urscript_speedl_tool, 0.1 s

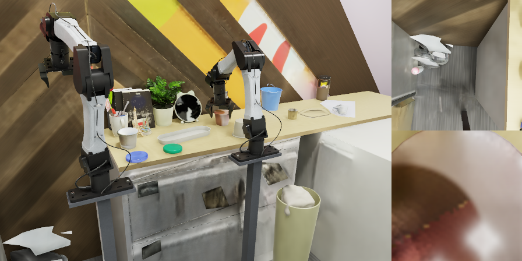R 128 499 1517, 10 96 26, 96 -2 -29, 92. L -479 245 1122, -24 87 43, 88 1 47, 92. Camera 555, 0 36 93, 100 0 0

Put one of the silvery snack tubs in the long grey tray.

speedl(in_tool([0.051, -0.004, -0.003, 0.03, 0.03, 0.00]), a=5) # right
rq_move(0) # right
speedl(in_tool([0.000, 0.000, 0.000, 0.00, 0.00, 0.00]), a=5) # left
rq_move(0) # left
